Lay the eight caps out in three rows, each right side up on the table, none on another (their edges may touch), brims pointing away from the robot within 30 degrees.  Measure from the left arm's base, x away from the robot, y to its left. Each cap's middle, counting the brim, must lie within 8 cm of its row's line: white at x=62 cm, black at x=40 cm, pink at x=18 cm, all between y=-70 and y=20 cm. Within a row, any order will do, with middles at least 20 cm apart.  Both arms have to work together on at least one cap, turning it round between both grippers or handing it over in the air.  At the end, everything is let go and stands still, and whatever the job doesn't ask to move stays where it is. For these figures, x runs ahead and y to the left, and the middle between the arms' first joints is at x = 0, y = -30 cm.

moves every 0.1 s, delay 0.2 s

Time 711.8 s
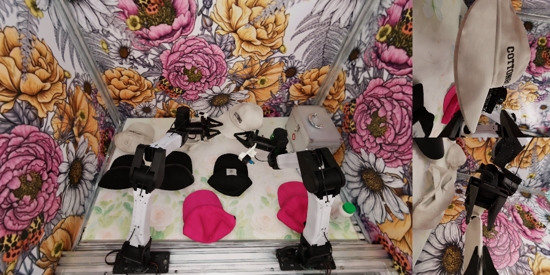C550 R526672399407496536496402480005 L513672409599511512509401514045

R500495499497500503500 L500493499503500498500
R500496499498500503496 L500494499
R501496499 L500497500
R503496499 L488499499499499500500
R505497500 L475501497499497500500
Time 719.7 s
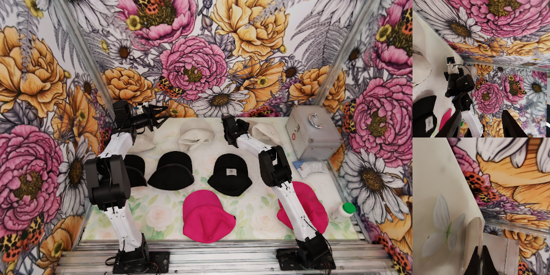C550 R553700445562529573518404523005 L452651415582510557505401511048

R493531492494501502500
R493533492494500502500
R494536492493499502500
R494539493493499503500
R494542493492499503500
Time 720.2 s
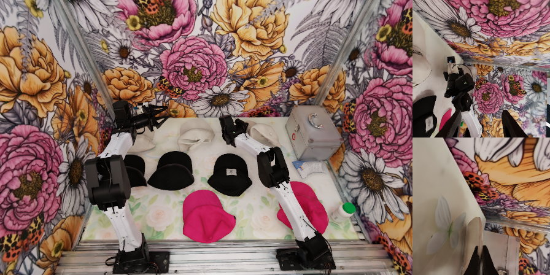C550 R552700444564529571520404521005 L452651415582510557505401511048

R494543493492499503500
R494543492492498503500
R494542492491498502500
R494543492491497502523
R494543492491497502523
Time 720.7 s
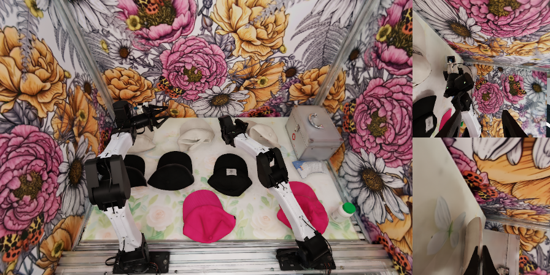C550 R552700444565528570520404519005 L452651415582510557505401511048

R495538493492498501514
R497522495495499501500
R499504498
R500492501
R500492501
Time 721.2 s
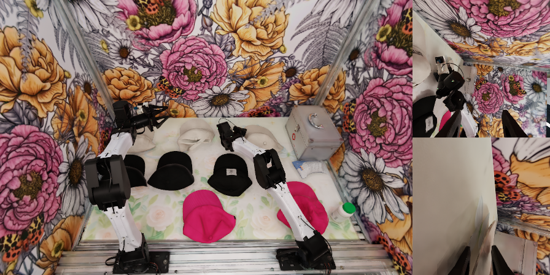C550 R551713442563536569521407529027 L452651415582510557505401511048

R500492501
R500492501
R500492501
R500493501
R500493501
